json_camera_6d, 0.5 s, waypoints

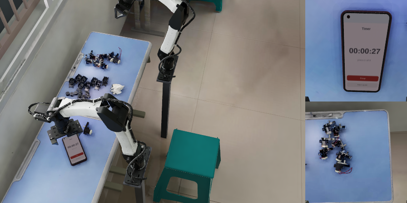R -167 -466 1754, -49 41 77, 27 -77 58, 94. L -382 166 1539, -3 57 82, 89 -36 28, 94. Camera 1605, 0 -59 -81
{"right": {"position": [-0.167, -0.466, 1.754], "rotation": [-0.832, -0.488, -0.263, 0.267, -0.769, 0.581], "gripper": 0.094}, "left": {"position": [-0.382, 0.166, 1.539], "rotation": [-0.460, -0.735, 0.498, 0.887, -0.363, 0.284], "gripper": 0.094}}

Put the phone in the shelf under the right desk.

{"right": {"position": [-0.167, -0.466, 1.754], "rotation": [-0.832, -0.488, -0.263, 0.267, -0.769, 0.581], "gripper": 0.094}, "left": {"position": [-0.375, 0.170, 1.543], "rotation": [-0.446, -0.723, 0.527, 0.895, -0.366, 0.256], "gripper": 0.094}}
